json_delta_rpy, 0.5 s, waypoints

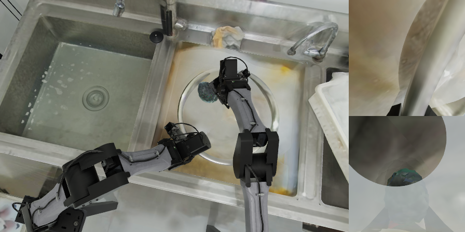R 591 -145 -23, 40 8 -91, -59 -74 -32, 49. L 339 -90 -8, 41 -29 -87, 71 -51 50, 19. Camera 147 -53 896, 30 7 -95, 22 -98 0

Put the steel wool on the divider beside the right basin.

{"right": {"position": {"x": -63.7, "y": 56.6, "z": 8.9}, "rotation": {"roll": 3.6, "pitch": 12.1, "yaw": 3.0}, "grip": 0.09}, "left": {"position": {"x": -0.7, "y": -1.6, "z": 9.9}, "rotation": {"roll": -0.5, "pitch": -1.0, "yaw": -2.0}, "grip": 0.00}}
